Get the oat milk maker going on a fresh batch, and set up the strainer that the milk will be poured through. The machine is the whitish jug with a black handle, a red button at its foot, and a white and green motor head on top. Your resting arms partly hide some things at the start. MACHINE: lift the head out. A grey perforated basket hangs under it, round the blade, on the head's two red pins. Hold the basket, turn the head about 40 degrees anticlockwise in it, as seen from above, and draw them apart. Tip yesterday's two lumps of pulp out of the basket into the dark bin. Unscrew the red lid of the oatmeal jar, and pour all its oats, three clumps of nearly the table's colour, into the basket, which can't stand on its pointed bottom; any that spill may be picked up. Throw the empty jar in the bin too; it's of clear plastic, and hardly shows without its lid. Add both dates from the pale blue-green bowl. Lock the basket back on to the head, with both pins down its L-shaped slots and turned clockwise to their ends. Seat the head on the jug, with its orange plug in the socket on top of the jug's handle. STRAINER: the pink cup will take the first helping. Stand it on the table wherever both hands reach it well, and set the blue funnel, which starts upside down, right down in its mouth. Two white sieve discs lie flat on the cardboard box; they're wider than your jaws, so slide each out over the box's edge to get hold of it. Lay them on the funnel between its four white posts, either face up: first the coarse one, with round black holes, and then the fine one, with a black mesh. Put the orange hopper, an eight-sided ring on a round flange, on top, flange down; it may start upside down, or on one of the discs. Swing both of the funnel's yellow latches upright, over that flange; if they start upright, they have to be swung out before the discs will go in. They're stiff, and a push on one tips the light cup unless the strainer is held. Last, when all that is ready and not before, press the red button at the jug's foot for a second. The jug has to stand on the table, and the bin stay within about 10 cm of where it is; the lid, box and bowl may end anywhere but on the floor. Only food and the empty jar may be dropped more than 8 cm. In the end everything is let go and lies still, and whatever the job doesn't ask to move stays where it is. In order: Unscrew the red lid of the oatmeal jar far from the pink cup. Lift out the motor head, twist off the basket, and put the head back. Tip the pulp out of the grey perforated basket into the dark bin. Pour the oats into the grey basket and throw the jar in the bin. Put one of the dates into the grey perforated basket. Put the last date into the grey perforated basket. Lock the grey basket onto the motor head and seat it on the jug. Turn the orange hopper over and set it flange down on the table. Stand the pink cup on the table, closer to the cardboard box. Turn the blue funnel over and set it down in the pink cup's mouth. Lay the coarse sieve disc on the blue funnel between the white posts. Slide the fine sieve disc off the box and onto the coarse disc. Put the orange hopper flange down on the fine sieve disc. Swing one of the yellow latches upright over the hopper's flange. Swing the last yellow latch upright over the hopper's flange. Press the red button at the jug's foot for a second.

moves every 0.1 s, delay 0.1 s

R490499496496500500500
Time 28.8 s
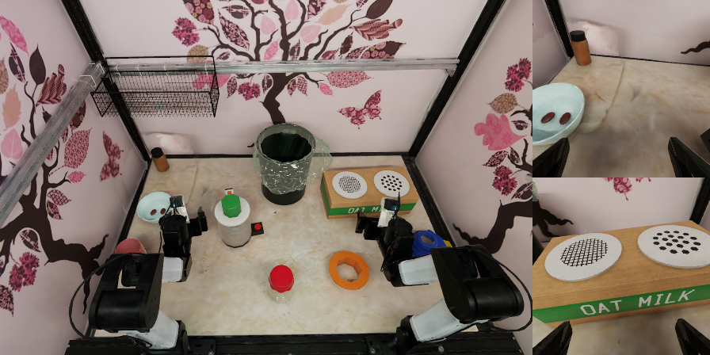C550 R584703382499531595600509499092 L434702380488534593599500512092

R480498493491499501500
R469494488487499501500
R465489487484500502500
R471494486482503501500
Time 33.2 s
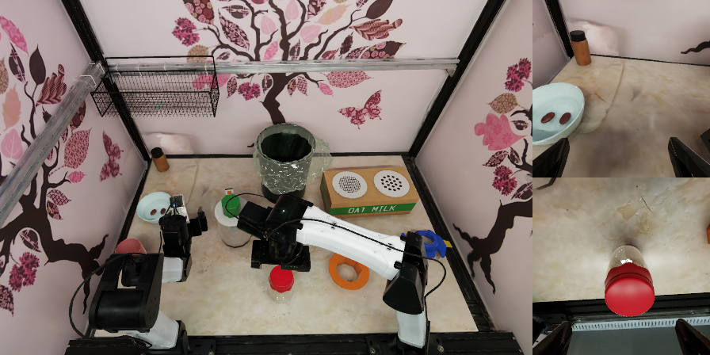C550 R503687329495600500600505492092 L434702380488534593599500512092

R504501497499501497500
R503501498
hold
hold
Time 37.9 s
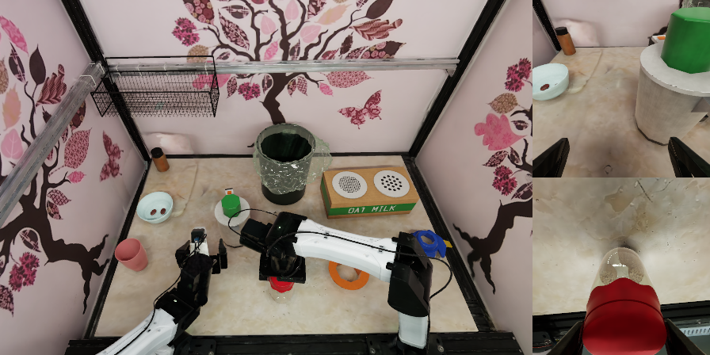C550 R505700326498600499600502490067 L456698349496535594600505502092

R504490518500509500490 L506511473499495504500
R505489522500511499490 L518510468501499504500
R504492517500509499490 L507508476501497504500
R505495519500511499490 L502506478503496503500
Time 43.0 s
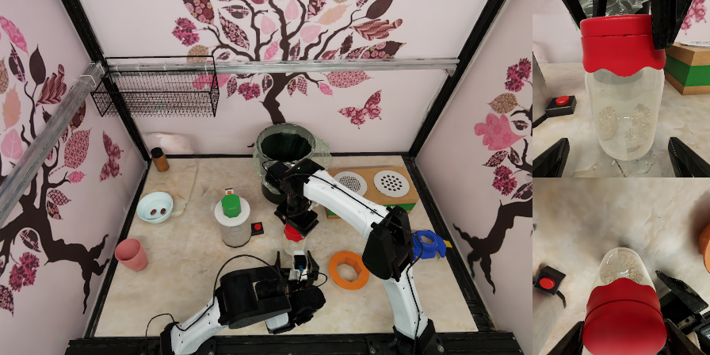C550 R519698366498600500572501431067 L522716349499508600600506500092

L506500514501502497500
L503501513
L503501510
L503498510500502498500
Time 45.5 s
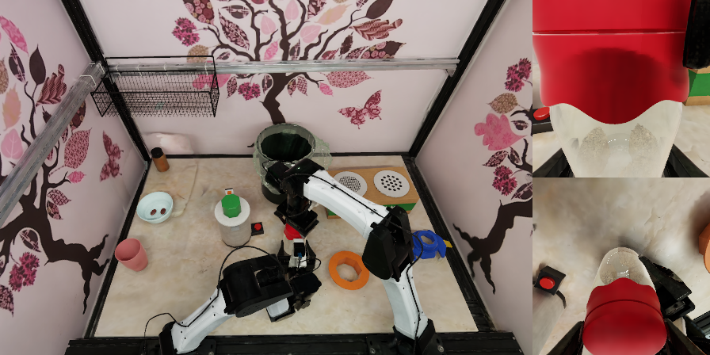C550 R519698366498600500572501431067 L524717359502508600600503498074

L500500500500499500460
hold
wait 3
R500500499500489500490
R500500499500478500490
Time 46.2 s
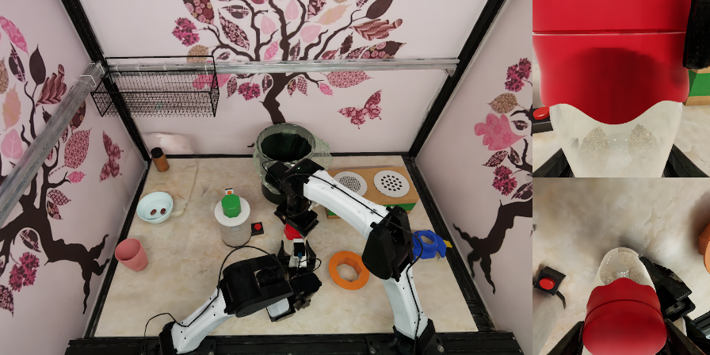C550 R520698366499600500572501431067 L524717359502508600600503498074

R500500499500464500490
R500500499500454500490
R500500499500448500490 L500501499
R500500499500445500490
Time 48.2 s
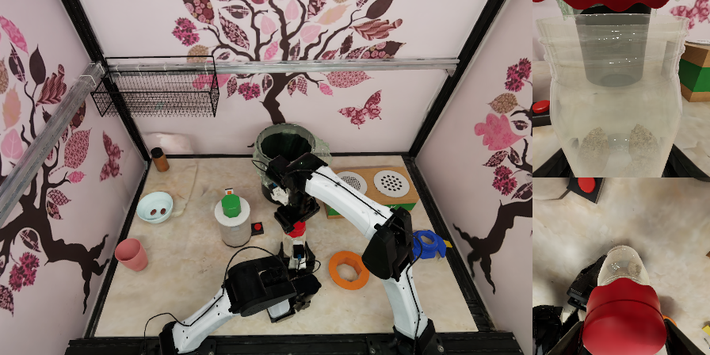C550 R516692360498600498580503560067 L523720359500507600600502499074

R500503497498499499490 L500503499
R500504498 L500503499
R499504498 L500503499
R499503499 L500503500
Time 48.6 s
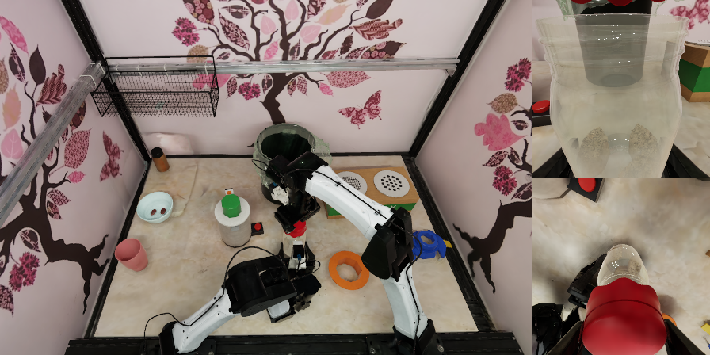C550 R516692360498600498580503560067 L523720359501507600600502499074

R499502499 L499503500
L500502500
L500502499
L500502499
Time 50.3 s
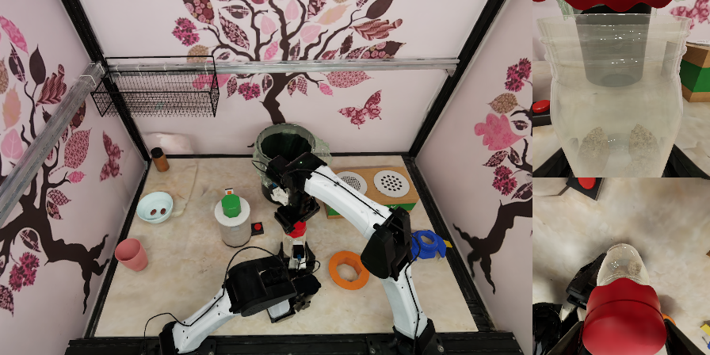C550 R517693359500600496579503561067 L523721359501508600600503499083

R546485500502500503490 L499495500
R548481498503500504490 L499494500
R531484499503499504490 L499494500
R528491496503498504490 L499493495
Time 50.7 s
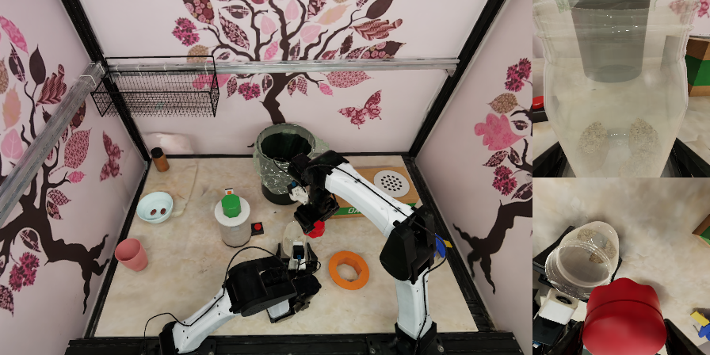C550 R532692359500600494581503559067 L523722359502509600600503498091

R531498493502497503490 L499492490
R540501489501498503490 L499490486
R531496494503499504490 L500490487
R530497495505498504490 L500487483
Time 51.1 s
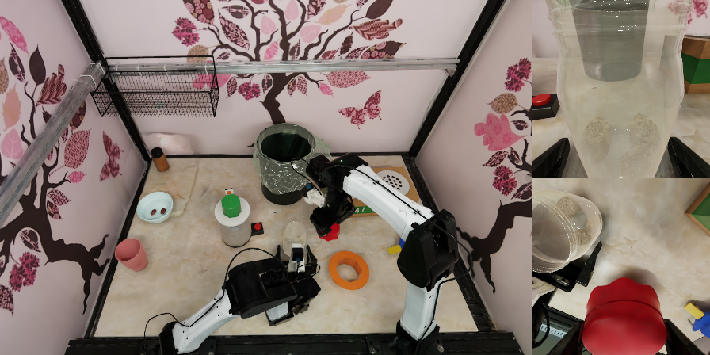C550 R543693357500600492580504559067 L523722356503509600600503497091

R530501492504497503490 L499483480
R536506487503497503490 L499480476
R529503492503498503490 L499480481501498498500
R529504492504498503490 L497475486501498497500
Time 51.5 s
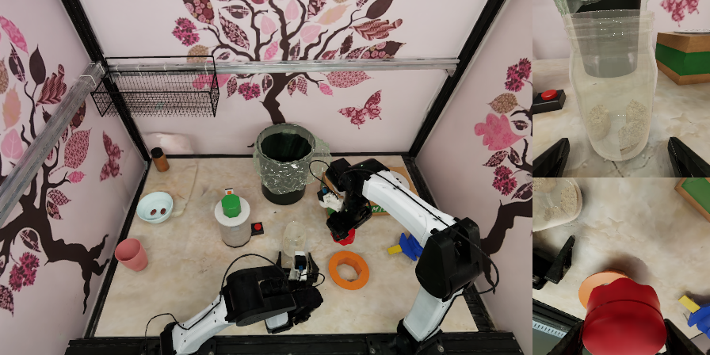C550 R554694353500600492580505560067 L524721349505511599600507494091

R529507490504498502490 L495470488500499497500
R535512485503498502490 L495465487499499496500
R529508489503498502490 L497469490499499495500
R527509490504498502490 L496467492497501497500
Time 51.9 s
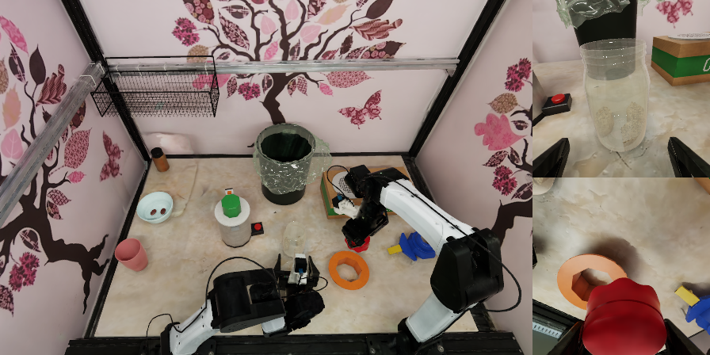C550 R565698349499600492580506559067 L523715344507512599599508492091

R527512489505497502490 L492466496495503500500
R533516484504498501490 L491460497493505501500
R527511488504498501490 L495465499494504500500
R523514489505497501490 L491468504492505502500
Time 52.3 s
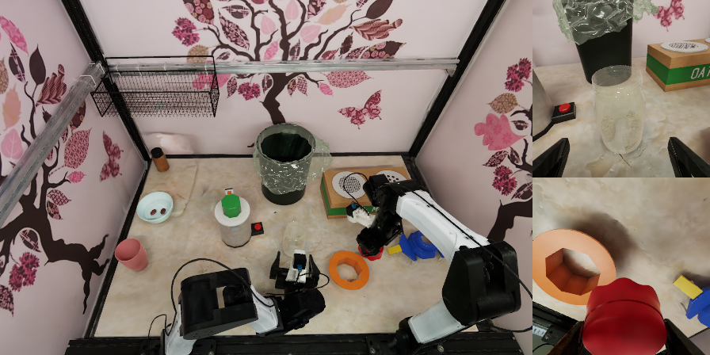C550 R574702345498600492581506559067 L522704342512517598599507487091

R523519488505497500490 L485471508489507505500
R528525482504498500490 L481463510487508505500
R521517489504498500490 L487469507490506502500
R516517492505497500490 L486474507489507504500
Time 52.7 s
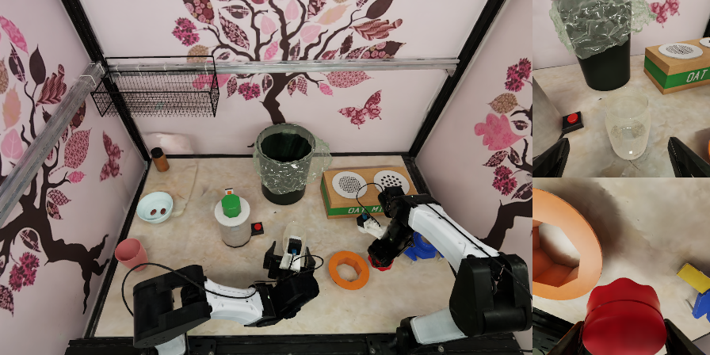C550 R582709339498600491581507559067 L517693344517527595598509480091

R513521493505497500490 L484477510487508506500
R514527487504498500490 L478467514486508505500
R512527489504499500490 L475458516486509503500
R508524494505498499490 L475461515486510503500
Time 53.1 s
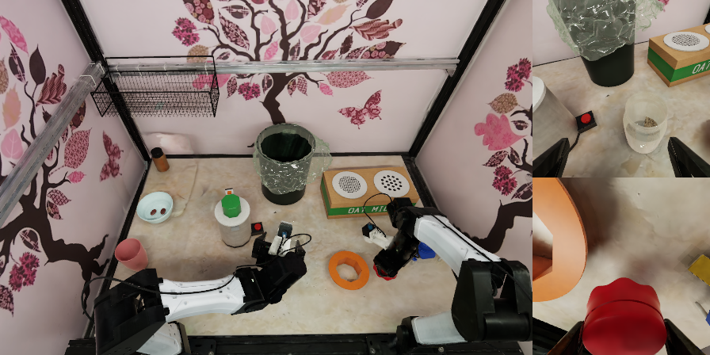C550 R587716335497600491580507560067 L510686348521541589596511473091

R505522498506498499490 L472469514484511506500
R504515500506499499490 L482480507488509505500
R504514501505500499490 L481481506488510504500
R503514502504500499490 L477479507487510504500
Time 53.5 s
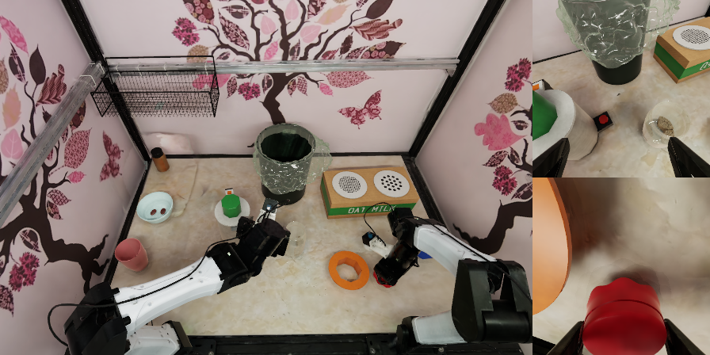C550 R588723333497600493579506561067 L501679353523555580593511466091

R503516500503500499490 L469472513487510503500
R503517498 L466468515487510502500
R503516498 L467472511486512502500
R503513498 L469479508486513502500
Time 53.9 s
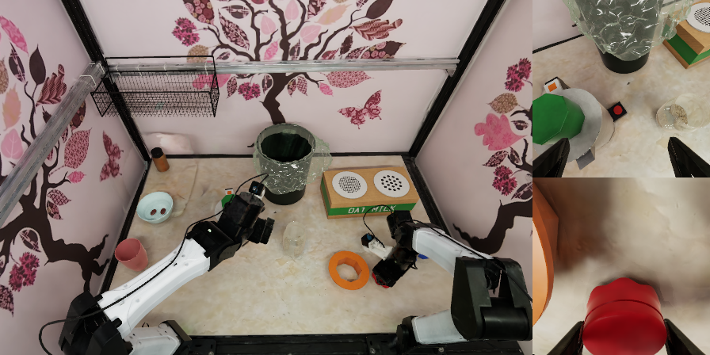C550 R588726334497600495579505562067 L489674359524568569591509460091

R503509498 L471488507486513502500
R502507497 L475495505486513502500
R502505496 L478497504488512502500
R502505495 L483493504491511501500
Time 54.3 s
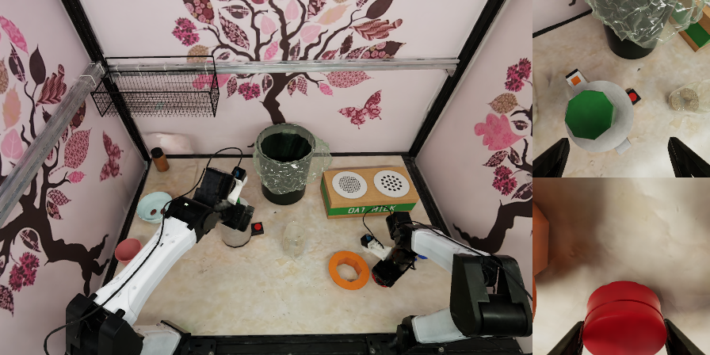C550 R588728334497600497578504562067 L477672364525580555588504453091

R502505494 L489490503495509500500
R502505494 L492489504497507499500
R502504495 L493490504499506499500
R502502498 L492489506500505499500
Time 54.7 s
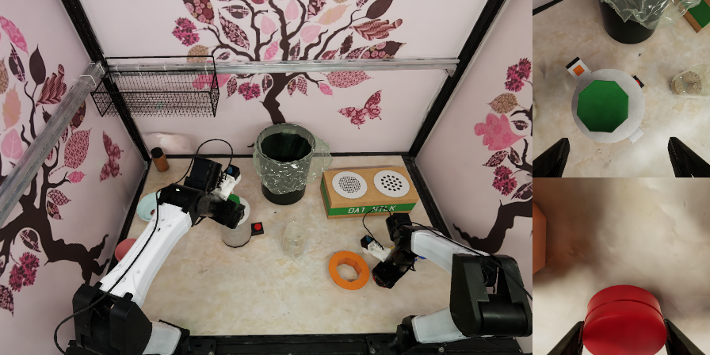C550 R588729333498600496579504562067 L472674364528586544585500447091

L492489507501504499500
L493487508501503499500
L494487509501503499500
L493487509501503499500
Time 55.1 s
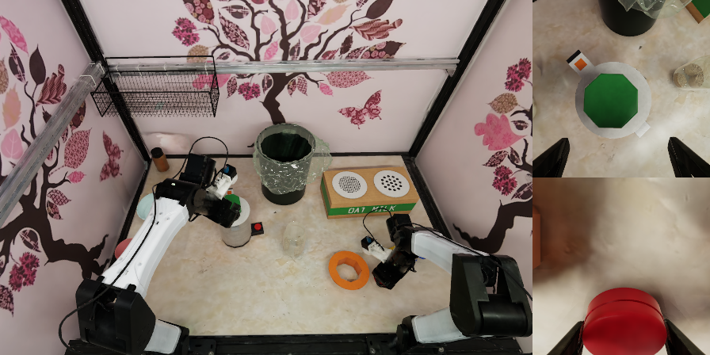C550 R589729333498600496579504561067 L469675365528588539583498444091

L495488508503502499500
L498487506504501499500
L500487505504501498500
L501486506505501498500
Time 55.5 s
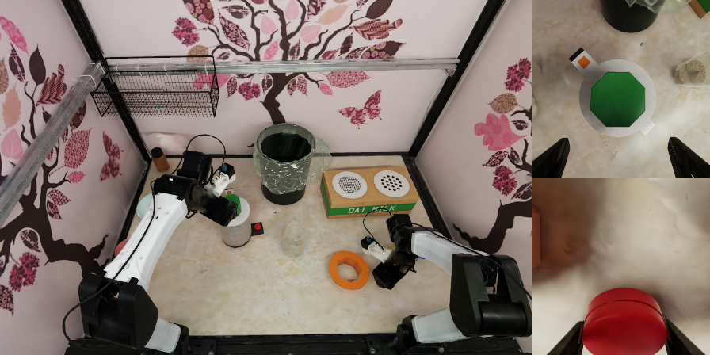C550 R589729333498600496579504561067 L468675366528589536582497443091

L501486506505501498500
L500486507505500498500
L500487507505500499500
L500489505504500499500
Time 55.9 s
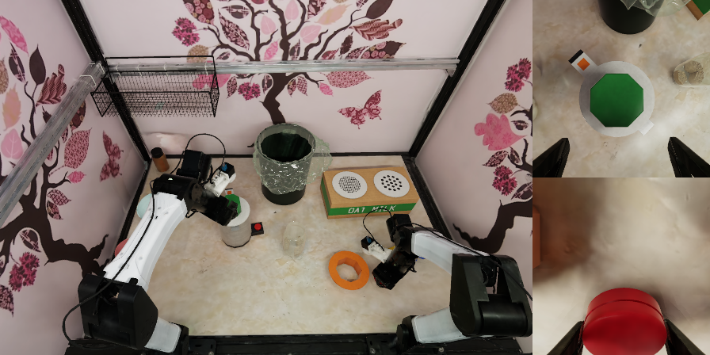C550 R589729333498600496579504561067 L468674366529588537582497443091

L500494503
L500496502
L500497502
L500497501
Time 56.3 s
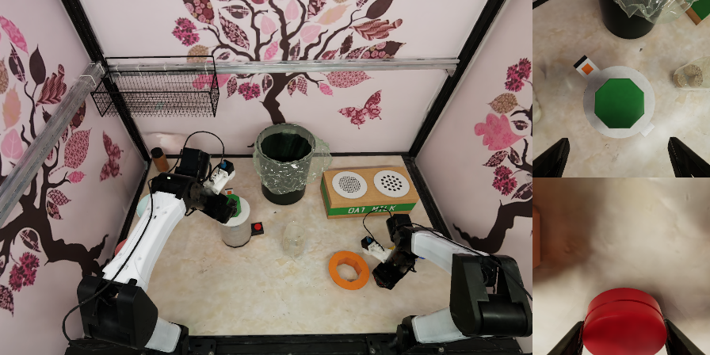C550 R589729333498600496579504561067 L468672367530587539582498443091

L500497501
L500498500
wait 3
L502502502
L504507505
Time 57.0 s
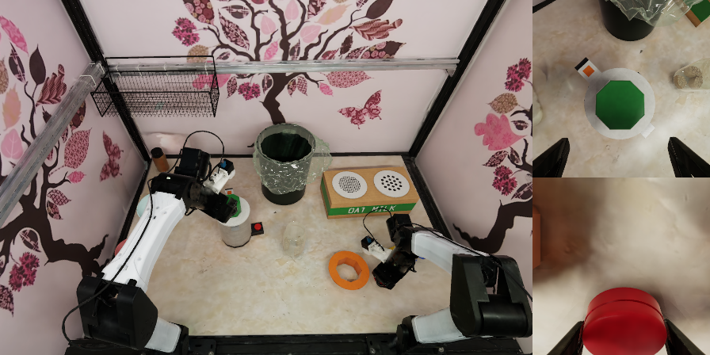C550 R589729333498600496579504561067 L468672367530587540582498443091

L507514510
L510522513
L509524510
L509531509496500501500
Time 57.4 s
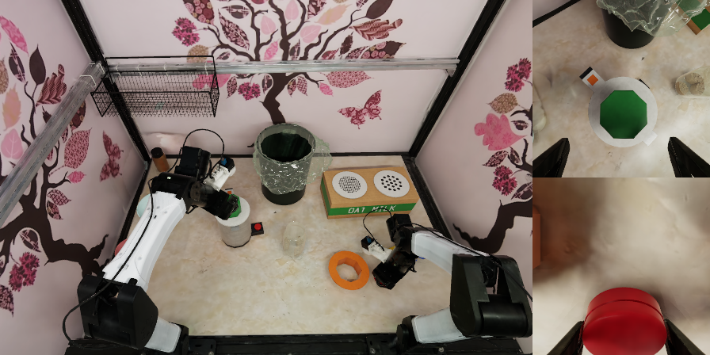C550 R589729333498600496579504561067 L469671370531585543582500442091

L508531508495500501500
L507529507496500501500
L507529506496500501500
L506528504496499501500
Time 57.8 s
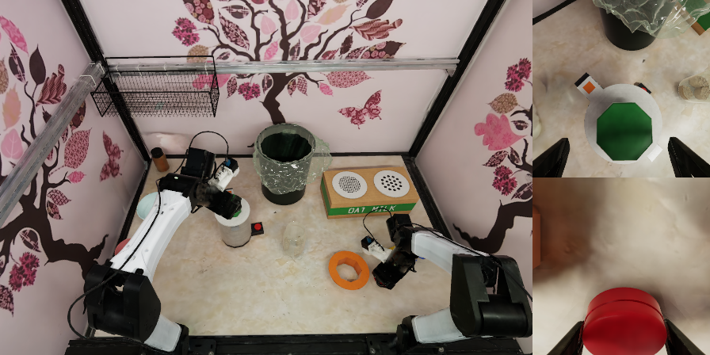C550 R589729333498600496579504561067 L471676373531585543581499442091

L506526504495499501500
L506526503495499502500
L504524502495499502500
L504524501495499502500
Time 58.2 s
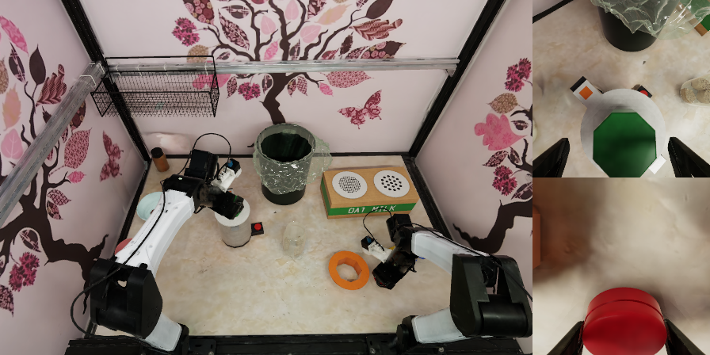C550 R589729333498600496579504561067 L472678375532585543581499442091

L503525501495499502500
L503526500495499502500
L502525499495499502500
L502522498495499502500
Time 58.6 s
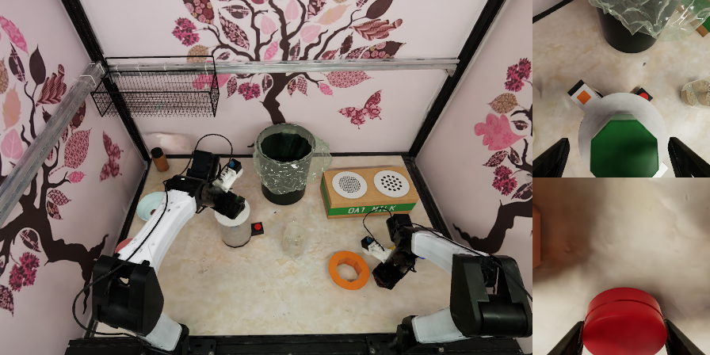C550 R589729333498600496579504561067 L473680376532584543581499441091

L501520498495499502500
L501520497495499502500
L501520497494499502500
L500518497495499502500
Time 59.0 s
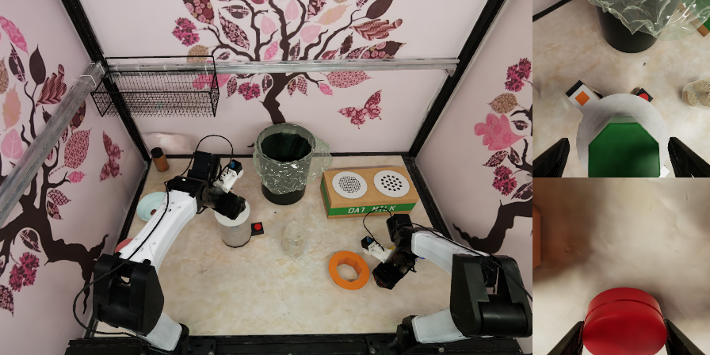C550 R589729333498600496579504561067 L473681376532585543581499441091

L500511498497499502500
L499504498
hold
hold
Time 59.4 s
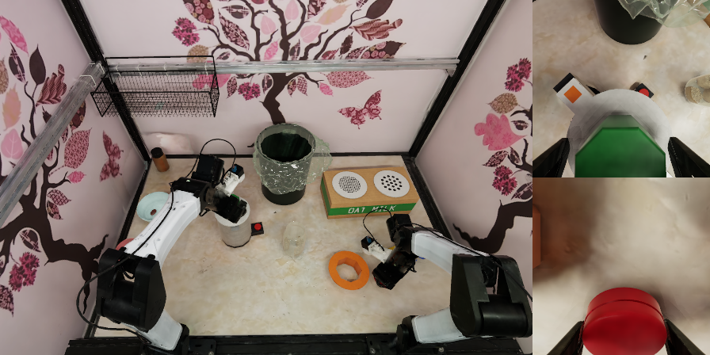C550 R589729333498600496579504561067 L473685375530587540582498442091

hold
R500500500500500501526 L501500500500500500460
R500500499500500501526 L502500500501501500460
R499500500500500501523 L502500500500501500460
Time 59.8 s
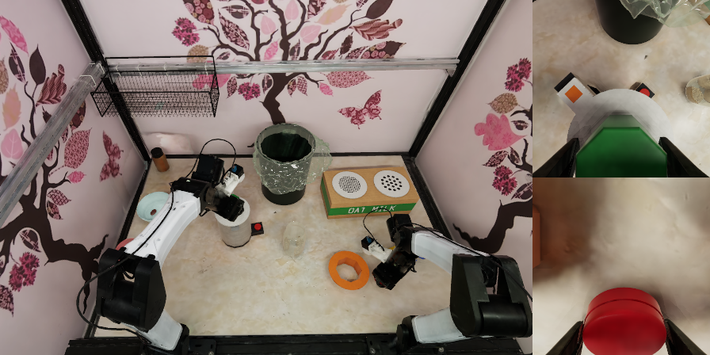C550 R589729333498600496579504561079 L473685375530587540582498442065

L501500500501501500460
R498493500 L501500500501500501460
R498485500 L501500500501500501460
R497472501501499502500 L501495500
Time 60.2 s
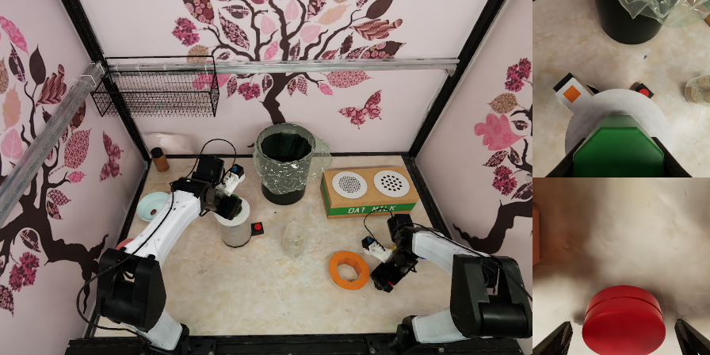C550 R589729332498600495579504561091 L473685375530587540582498442056

R496461505503499503500 L501489500
R491457507505498506500 L501477500
R487459504505497509500 L501465500
R479466502506496514500 L501452502
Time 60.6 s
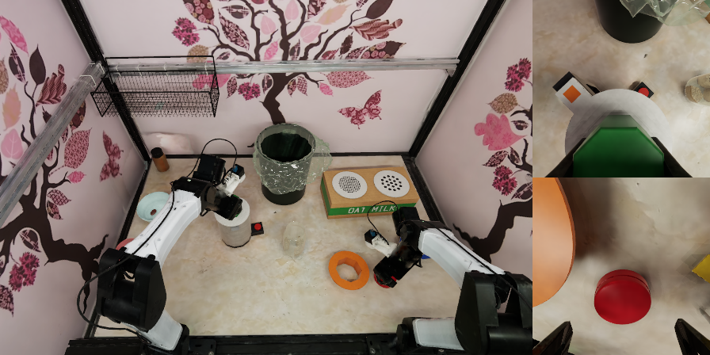C550 R588718334496600500578503562091 L473685375529588538582498443056

R474470503508494517500 L502442502503501498490
R468473506510493520500 L502436502504501498490
R464475510512493521500 L502437502504501498490
R471480511510495517500 L501452500503501498490
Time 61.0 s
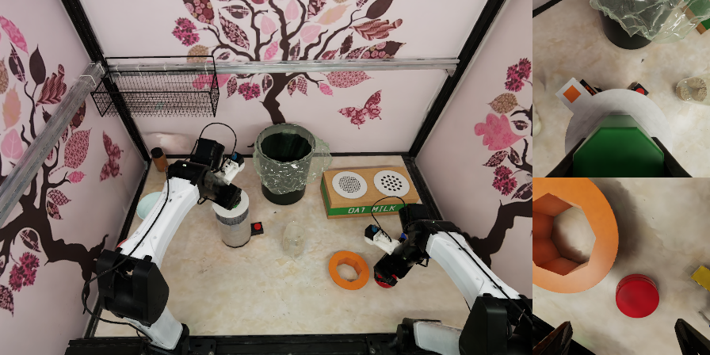C550 R581710333481598507574509567091 L474671375528588538582499443056

R468481513511494518500 L502454497502502497490
R464481514513493519500 L503453495502502497490
R469484513511494516500 L504458497503502497490
R466484513513494518500 L512456491505505493490
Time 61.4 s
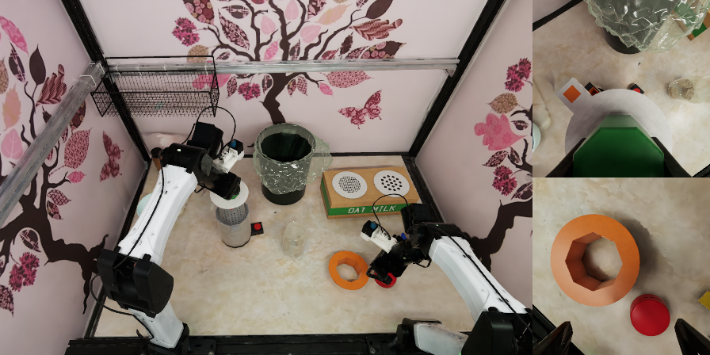C550 R574704334466593515569515571091 L474660375528589537582498443056

R463484513513494520500 L517457483504506490490
R459483512514493522500 L528461475504509486490
R459480514514493523500 L537463471505512483490
R466481514512495520500 L535468472506511483490
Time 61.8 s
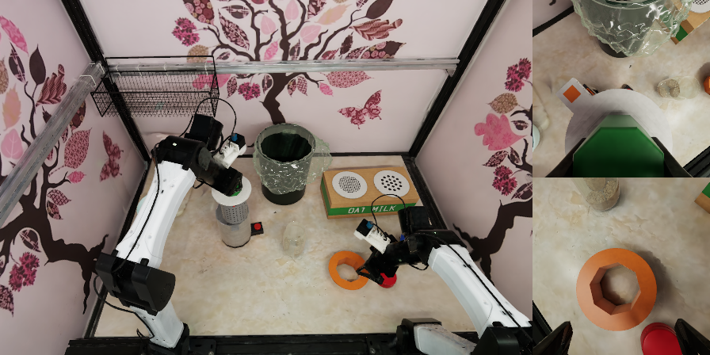C550 R565701335450584521561517577091 L478654372533588535579494439056

R468482514511495519500 L535471469507511481490
R469481513511495518500 L537472469508510479490
R469480512512495519500 L542476468507512478490
R476483511510497515500 L534473480508509481490
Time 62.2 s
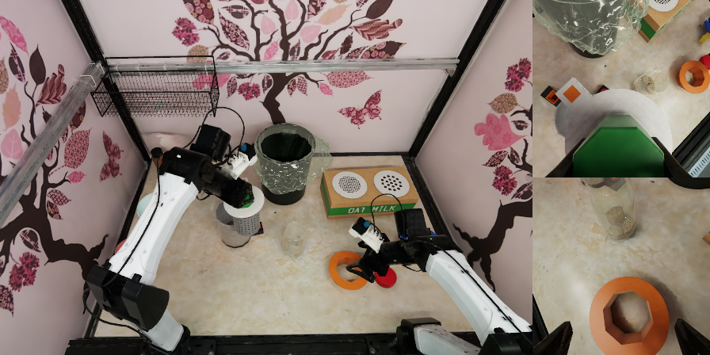C550 R557697336437573525554519582091 L486655361545585529573485433056

R477482511510496515500 L535472483509509480490
R476480512510496515500 L536474482510509478490
R473479511511495517500 L540477476509511477490
R478481509509496515500 L535473480509510479490
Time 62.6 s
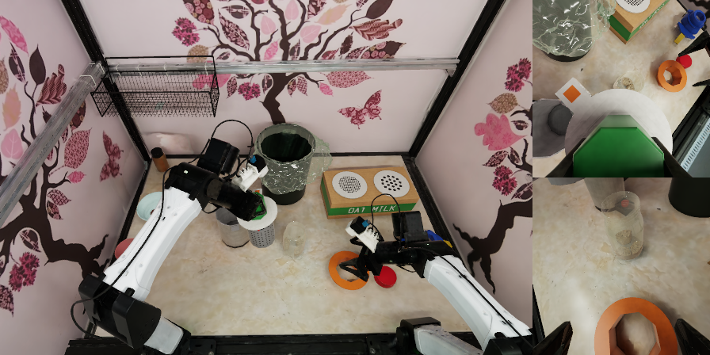C550 R552695337428564527549519585091 L494658354555580524566477428056

R475476510511494517500 L536469482510510478490
R470471510513492520500 L536469484510510477490
R465466508515490524500 L528469488510508480490
R464463508516489525500 L521465493509506483490
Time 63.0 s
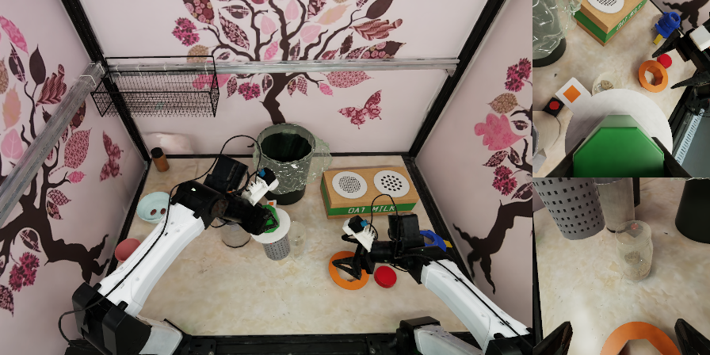C550 R546691338419551528542518589091 L501661347564575520558470424056

R466458508517488526500 L515461500510504485490
R469456507518488525500 L511461501510504486490
R477463506514491520500 L509463500509504487490
R481464504513492517500 L509464499509504488490
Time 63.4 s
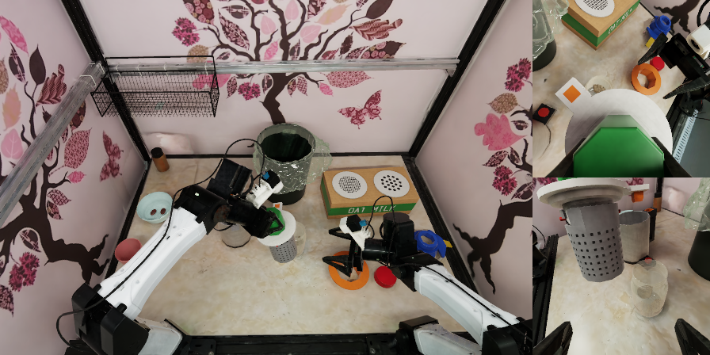C550 R539685338408530524530516594091 L504661346567572519555469423056

R484465502513492516500 L507468499508503489490
R485469501511492514500 L506475501506502492490
R487474499510493512500 L504484503504501495490
R489477499509494510500 L502492504502501498490
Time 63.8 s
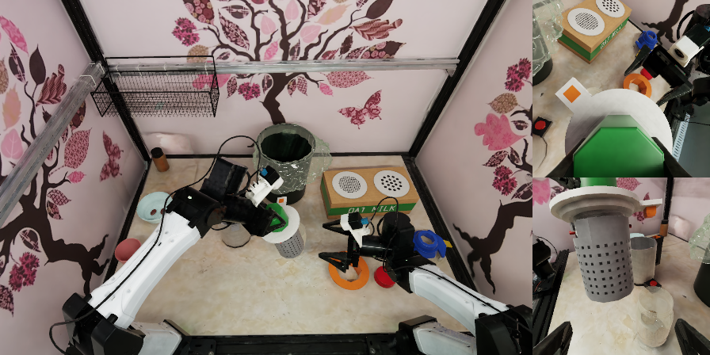C550 R535678339403516521522511597091 L505654345574564521550468420056

R491479499508495509500 L501496504
R492481499507495508500 L500500503
R492482499506496508500 L500503502
R492483498506496508500 L500505501
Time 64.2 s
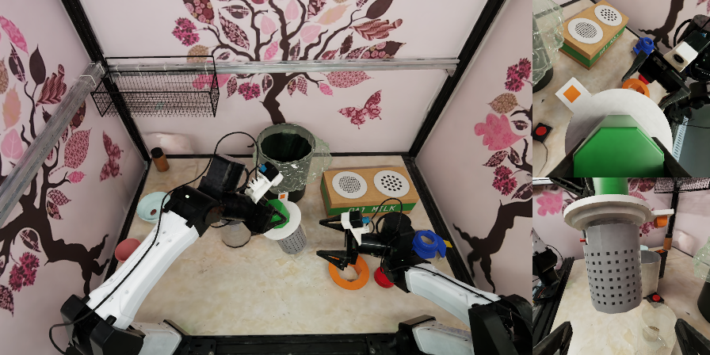C550 R533674338402508517518507598091 L506651345575562522549469419056

R493486498505496506500 L500505501
R495488499505497505500 L500505501
R497490500504498504500 L500504501
R497492500503499503500 L499503500
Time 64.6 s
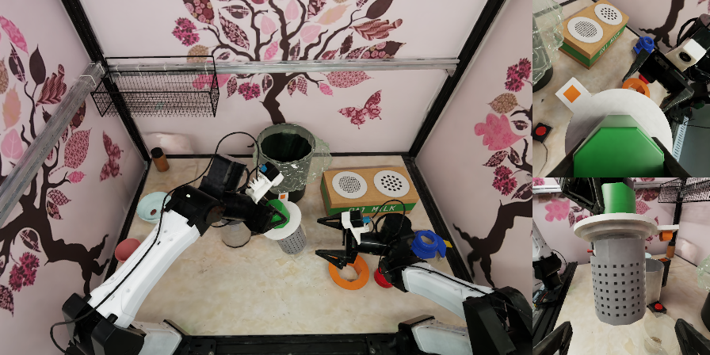C550 R532672338401504515515505599091 L506652346575563521549469419056

R497494500502499502500
R497495500
R498497501
R499497501
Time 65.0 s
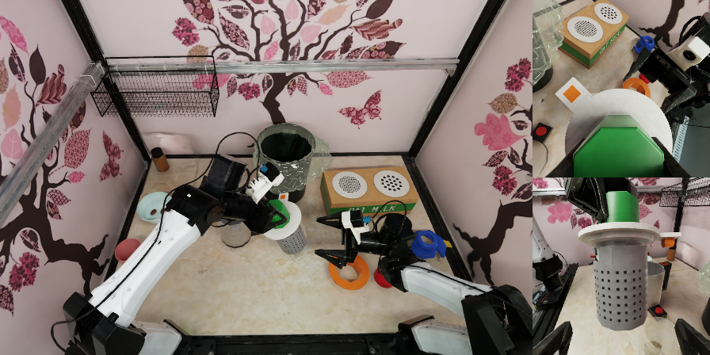C550 R532671338401502514514504599091 L506652346575563521549469419056

R500498501
hold
hold
hold
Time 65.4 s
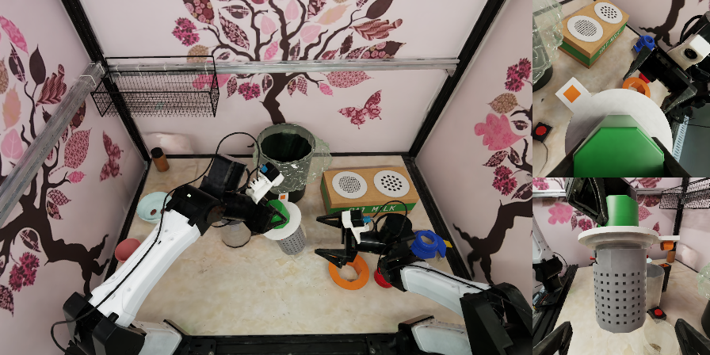C550 R532671338401501514514503599091 L506652346575563521549469419056

hold
R494502500500500502500
R488503501500500504500
R479506502501501507500
R475506504502503510500
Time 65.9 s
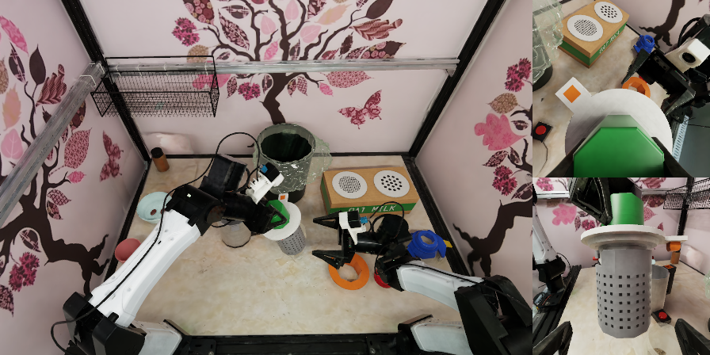C550 R529672337401500511511504599091 L506652346575563521549469419056

R474501506504504510500
R476493508505506510500
R480484510506506509500
R482482512506506507500
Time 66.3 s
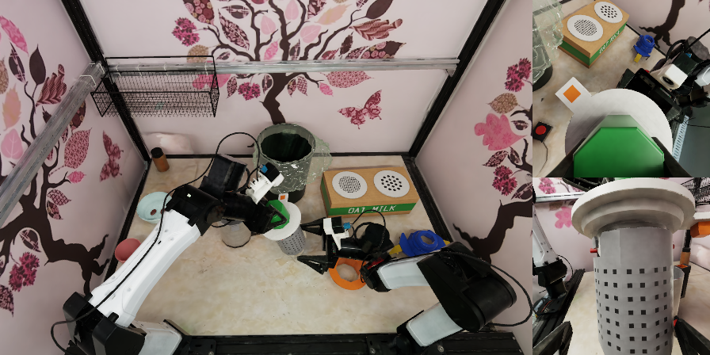C550 R520677336401495509509507599091 L506653346574563521549469419056

R487483512506505505500
R488486510504504503500 L502498501
R490491510503504502500 L502498501
R490494510502504501500 L502498501
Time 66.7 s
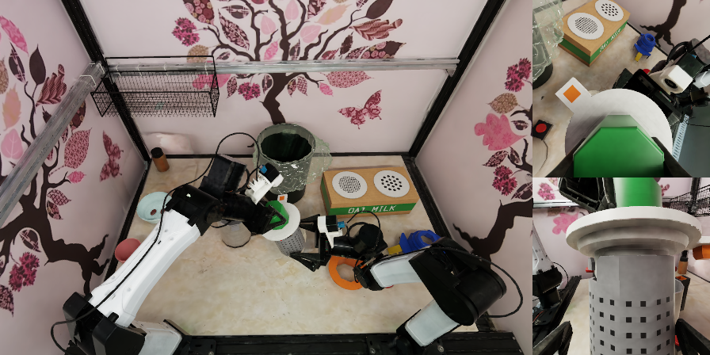C550 R515674337401491510510503599091 L505653346574564521550468419056

R490496510501504501500 L501498501
R492498509501504500500 L501498501
R492498509500504500500 L501498501
R491498509500504500500 L501499500
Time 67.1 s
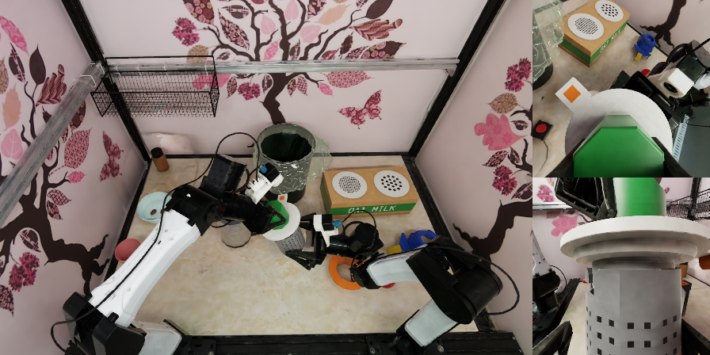C550 R513673338401489510510503599091 L505653346574564521550469419056

R492499509501504500500
R494499509501503500500
R497500508501503499500
R498499508501503500500
